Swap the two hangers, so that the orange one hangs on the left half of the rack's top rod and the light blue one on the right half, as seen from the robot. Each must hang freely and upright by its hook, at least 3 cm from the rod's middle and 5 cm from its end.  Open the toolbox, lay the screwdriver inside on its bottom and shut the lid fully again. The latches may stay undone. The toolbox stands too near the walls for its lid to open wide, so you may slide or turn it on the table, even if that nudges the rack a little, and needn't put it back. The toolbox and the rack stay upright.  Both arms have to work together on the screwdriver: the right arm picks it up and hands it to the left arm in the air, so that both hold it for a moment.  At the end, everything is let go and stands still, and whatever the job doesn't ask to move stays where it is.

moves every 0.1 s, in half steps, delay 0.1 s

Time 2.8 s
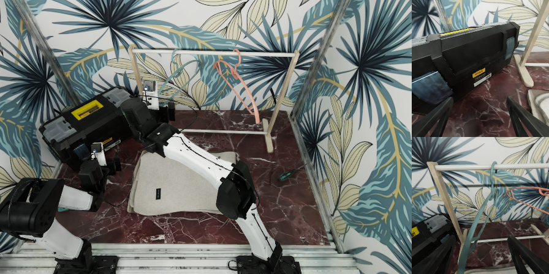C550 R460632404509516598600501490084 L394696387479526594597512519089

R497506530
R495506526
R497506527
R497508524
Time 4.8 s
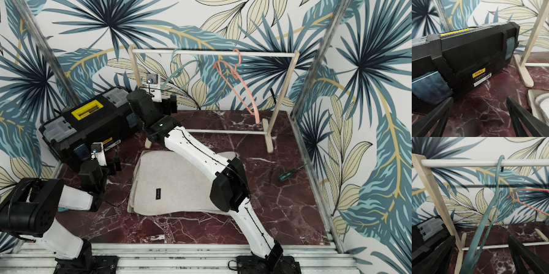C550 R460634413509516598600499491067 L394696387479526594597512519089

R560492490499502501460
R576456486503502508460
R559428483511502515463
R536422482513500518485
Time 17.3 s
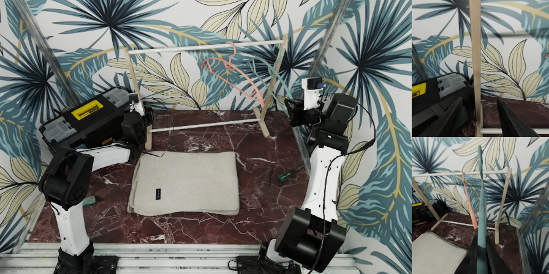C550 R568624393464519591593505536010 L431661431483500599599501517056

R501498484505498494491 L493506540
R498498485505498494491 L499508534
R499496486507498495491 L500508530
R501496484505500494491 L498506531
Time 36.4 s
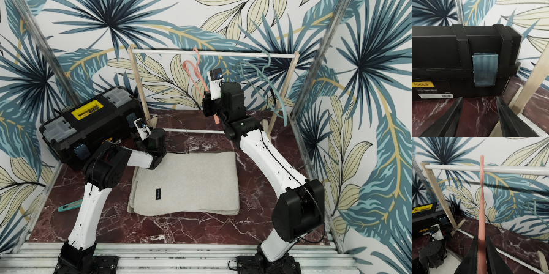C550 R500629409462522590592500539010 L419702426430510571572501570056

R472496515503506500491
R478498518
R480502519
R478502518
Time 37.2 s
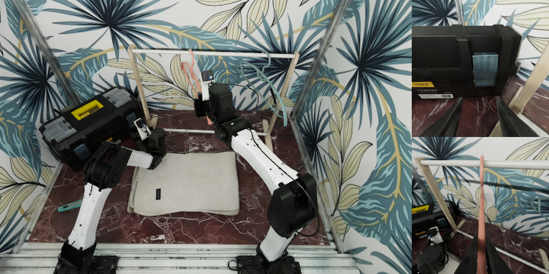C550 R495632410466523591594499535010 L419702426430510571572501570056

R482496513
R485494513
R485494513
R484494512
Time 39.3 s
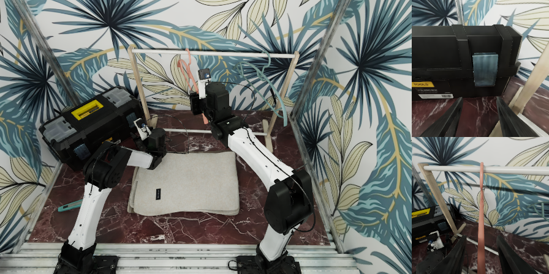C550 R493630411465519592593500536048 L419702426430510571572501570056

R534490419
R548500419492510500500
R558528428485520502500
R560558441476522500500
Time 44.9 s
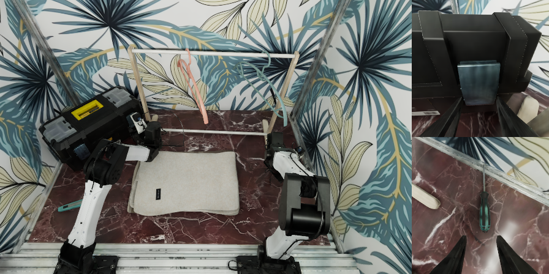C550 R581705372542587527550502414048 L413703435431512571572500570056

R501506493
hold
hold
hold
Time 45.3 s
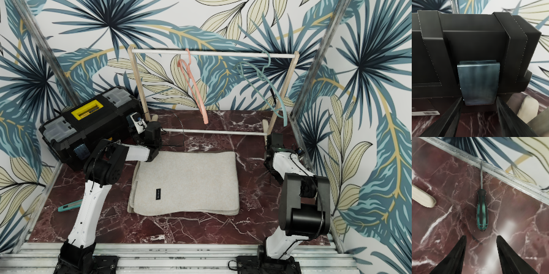C550 R580706371542587525550501413048 L413703435431512571572500570056

hold
L500500500501500499478
L500500500501500499478
L500498500501500499488
L499498499501500499490
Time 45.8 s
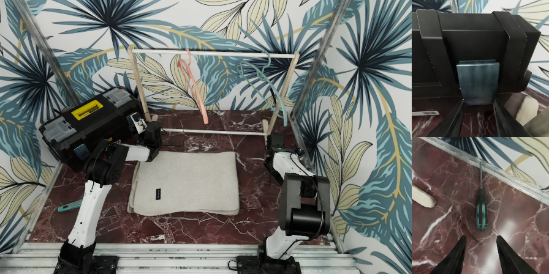C550 R580706371542587525550501413048 L413703436431512571572500570045

L499500499501500499490
L499500499500500500490
L504498496491500489490
L509498490484500479490
L514498485475500471490
L516498480472502466490
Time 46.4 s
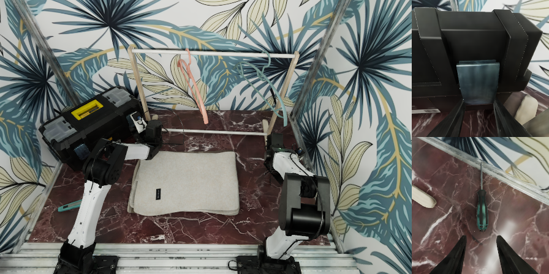C550 R581706371542587526550501413048 L414703435431520570571499570045

L513498480478502474490
L515498478478502474490
L515494478476502473490
L513494480478502474490
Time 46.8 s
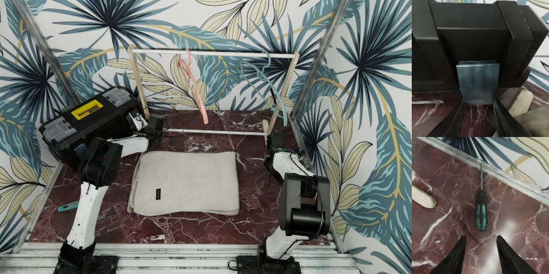C550 R581706371542587526550501413048 L415703434434534567571498571045

L516492477475502471490
L517490475473504467490
L513492477478504474490
L510494480485504481490
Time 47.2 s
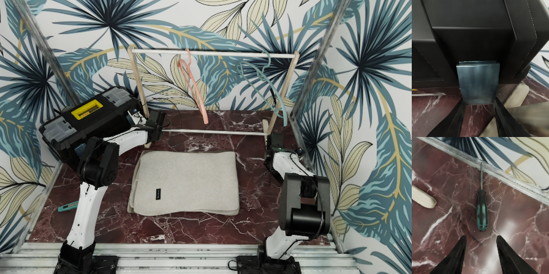C550 R581706371542587526550501413048 L417702433438548562570497571045

L506494484490504488490
L505494486493504490490
L504494487494502492490
L504496487494502492490
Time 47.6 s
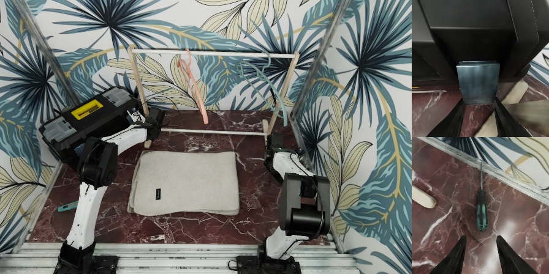C550 R581706371542587526550501413048 L418702432440551561570497571045

L502496489495502493490
L501496493
L500496494
L500498497
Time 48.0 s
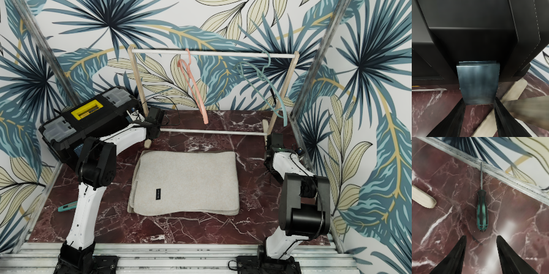C550 R581706371542587526550501413048 L418702431442554561571497570045

hold
hold
hold
L499498499503500500515
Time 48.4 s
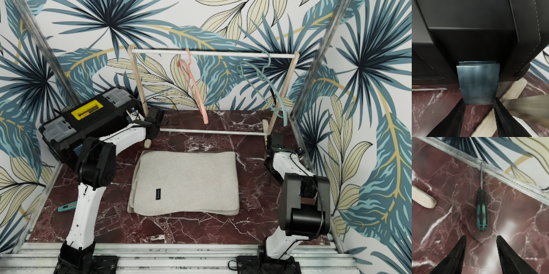C550 R581706371542587526550501413048 L418702431442555561571497570045

L500496497503500500515
L507488493501500501511
L515468492504500504500
L523446472506498508500
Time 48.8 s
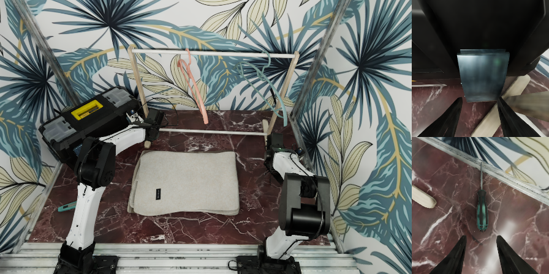C550 R581706371542587526550501413048 L418705429444558559571496571058

L526432454509498511500
L503438438512498516500
L472450430515496525500
L442464439520494529500
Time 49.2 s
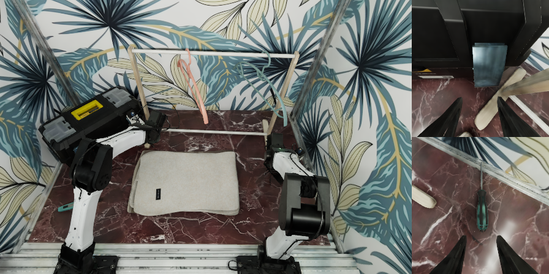C550 R581706371542587526550501413048 L421701418445558560572496570058

L452466472521494525500
L450462481525494526500
L445456480528494526500
L433460463527494530500
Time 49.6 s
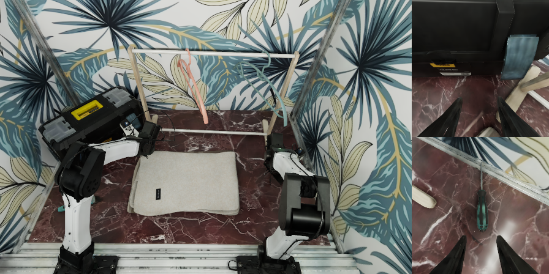C550 R581706371542587526550501413048 L413704409440552562571498570058

L445454480525494526500
L448450482528492526500
L445452477528492526500
L436458460527492530500
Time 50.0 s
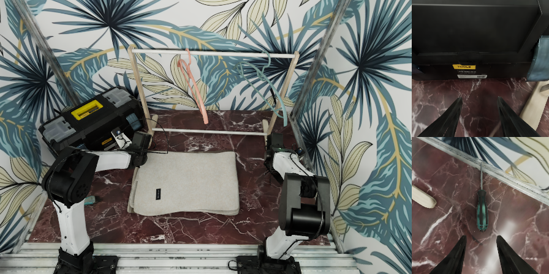C550 R581706371542587526550501413048 L404704402436543564571498571058

L445458474522492526500
L448454477525492526500
L447452475528492526500
L439458460527492527500
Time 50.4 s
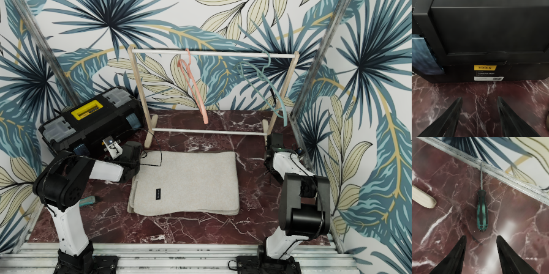C550 R581706371542587526550501413048 L396706394433534566570500571058

L448456471524490525500
L457450479524492522500
L464450486523492519500
L464462480519492518500
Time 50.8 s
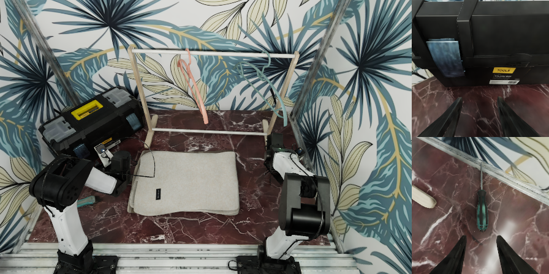C550 R581706371542587526550501413048 L388705388430525567569500572058

L467468483516492518500
L474474487513492515500
L480482490509494514500
L483488489506494514500
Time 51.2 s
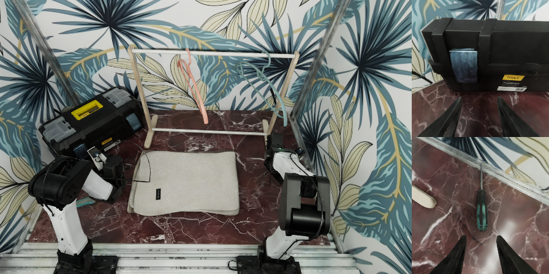C550 R581706371542587526550501413048 L384702385428518567568498573058

L483492489505494513500
L484494491502494513500
L484494491502496513500
L487494493502496513500
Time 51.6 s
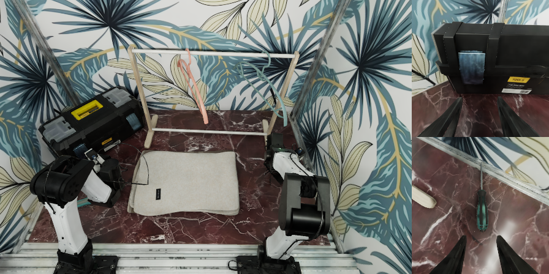C550 R581706371542587526550501413048 L382702383427515567567498574058

L491496498500496511500
L496494502500496508500
L497494503500496508500
L499496501499496507500
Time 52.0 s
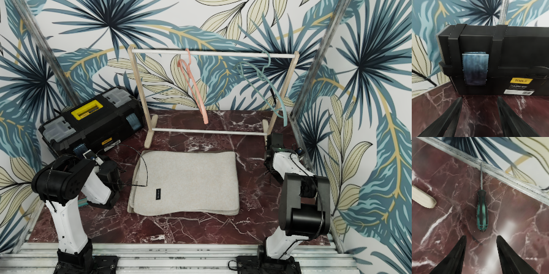C550 R581706371542587526550501413048 L381702382427513567567498574058

L499496501499496507500
L499498501499496507500
L499496501500496506500
L499494501
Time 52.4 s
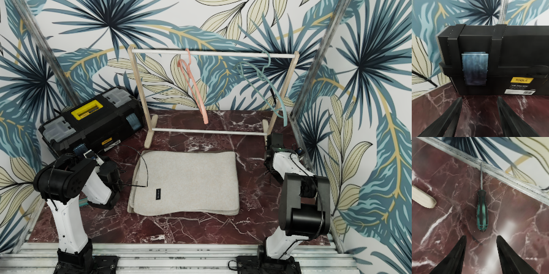C550 R581706371542587526550501413048 L380702382426512567567500574058

L500492503
L499494501
hold
hold
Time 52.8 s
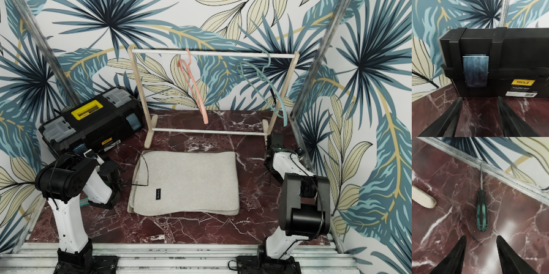C550 R581706371542587526550501413048 L380701382425510566566500575058

hold
L486502506499502499500
L472504512
L472504512
L474506517497506500500
L482510519496508499500
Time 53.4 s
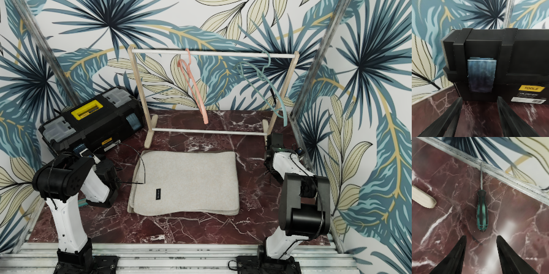C550 R581706371542587526550501413048 L375701383424510564564500577058

L482510522496508499500
L488508519497508500500
L492512517494508500500
L494514516494506500500
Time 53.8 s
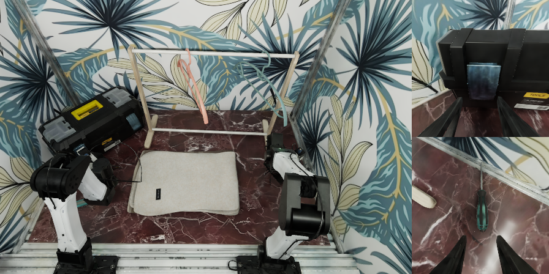C550 R581706371542587526550501413048 L373700385424510565565499576058

L489512517496506499500
L488512519496506499500
L489514515494506500500
L496514510494506500500
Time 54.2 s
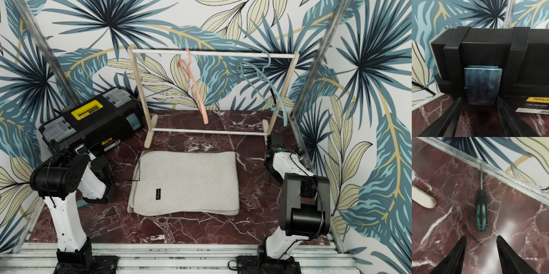C550 R581706371542587526550501413048 L371701387425510565565499576058

L499512507494504500500
L500510506494504500500
L500510506
L502510504494504500500
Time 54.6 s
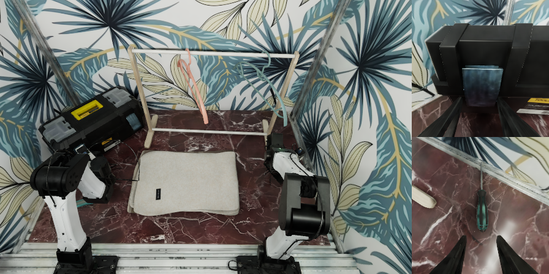C550 R581706371542587526550501413048 L370701388425510566566500575058

L500510503
L500510503
L499506501
hold
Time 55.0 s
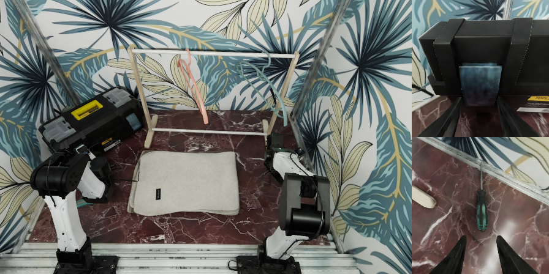C550 R581706371542587526550501413048 L370702388426512566567501574058

hold
hold
hold
hold
L500498500503500500476
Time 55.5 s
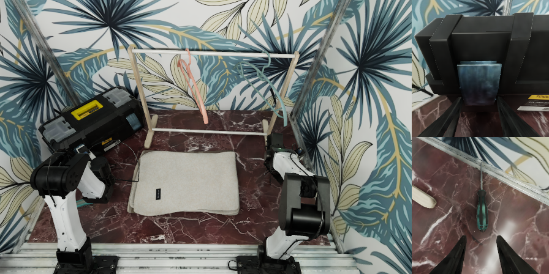C550 R581706371542587526550501413048 L371703388426512567567502574058

L500498500503500500476
L500498500503500500486
L500498500503500500489
L500498500503500500489
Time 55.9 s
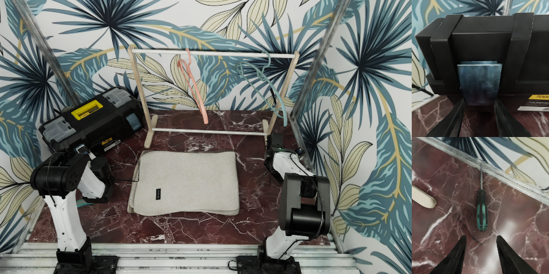C550 R581706371542587526550501413048 L370703388426512566567502574046

L500498500503500500489
L508498494492498488490
L516498485481498477490
L523496478470496464490
L527496473466494460490
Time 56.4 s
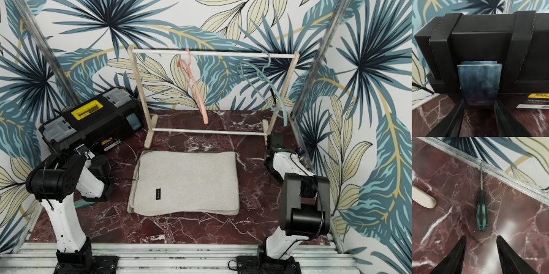C550 R581706371542587526550501413048 L372703387428522565567502574046

L533496468466488460490
L537494463467482459490
L543494453472474463490
L547492443476466467490
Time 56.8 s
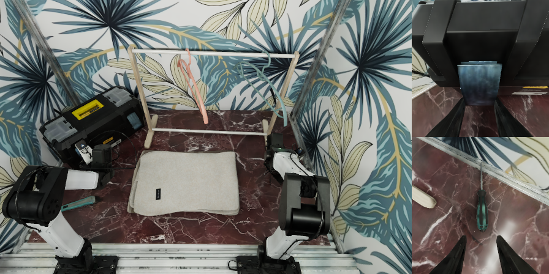C550 R581706371542587526550501413048 L376702385431543558565502576046

L551494433483458477490
L548496424491450486490
L531478428495452490490
L514460434497458494490
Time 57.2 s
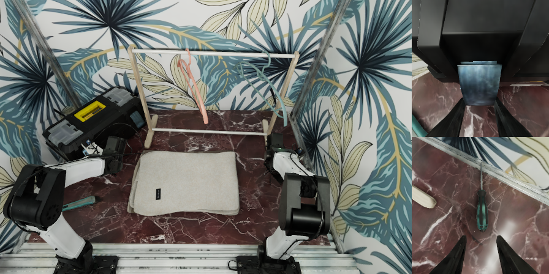C550 R581706371542587526550501413048 L389701382432559544556502583046

L495442441497466494490
L485422451498474496490
L477404460500478497490
L473388464500480500490
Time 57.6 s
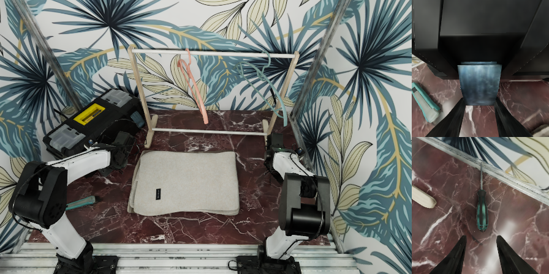C550 R581706371542587526550501413048 L393698378436568535550502587046

L470376467501482499490
L468368467501484499490
L465366467498486496490
L463364466497486494490
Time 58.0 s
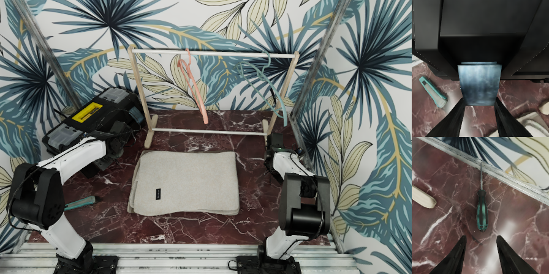C550 R581706371542587526550501413048 L395691378443576530549502587046

L460362466497486492490
L462366468495488490490
L466378469494488489490
L471390473494490489490
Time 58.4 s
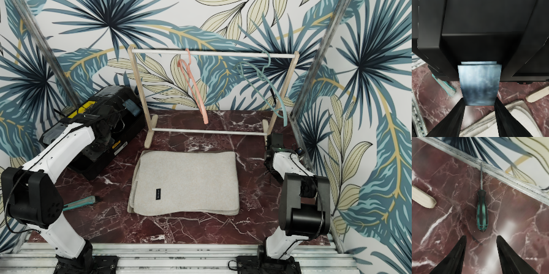C550 R581706371542587526550501413048 L393676377454586522547502588046

L479424475497490494490
L483448474500492500490
L489474471503494506490
L492486471505494507490
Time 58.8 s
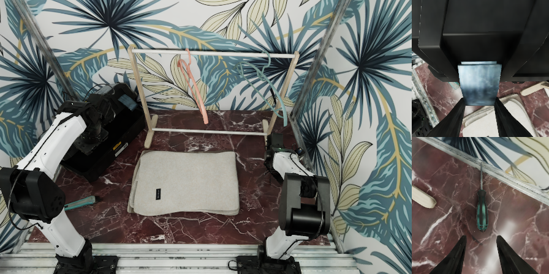C550 R581706371542587526550501413048 L392671377460590519546502589046

L493494469505494507490
L492494471505492507490
L493496472503492506490
L495498473502492504490
